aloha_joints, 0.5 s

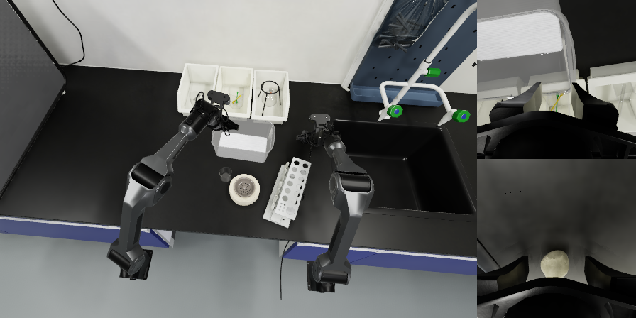R joints -1 129 -90 2 24 -2, 550 -321 18, 57 -1 -82, 2 100 0, 67. L joints -27 127 -120 8 62 -16, 498 79 146, 54 -13 -83, 24 97 1, 36. Camera -98 -20 922, 50 2 -87, 6 -100 2
[-0.469, 2.210, -2.087, 0.136, 1.075, -0.287, 0.42, -0.023, 2.247, -1.573, 0.027, 0.427, -0.035, 0.78]

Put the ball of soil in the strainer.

[-0.427, 2.322, -2.281, 0.150, 1.110, -0.297, 0.41, -0.024, 2.247, -1.576, 0.027, 0.432, -0.035, 0.61]
